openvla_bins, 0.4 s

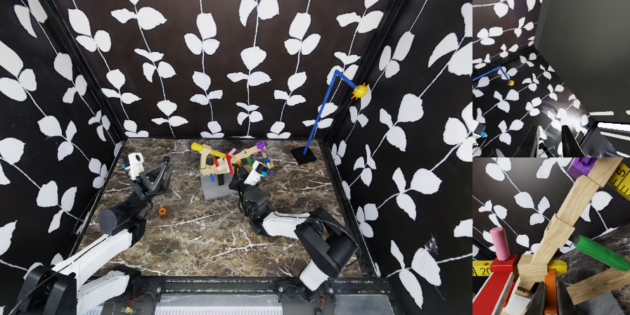R 9 40 839, -24 -78 59, 73 26 64, 11. L -197 26 597, 66 -71 -23, -30 3 -95, 23. Camera 892, 1 -64 -77

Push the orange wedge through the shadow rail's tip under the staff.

126 123 130 128 128 128 0 128 128 128 128 128 128 65
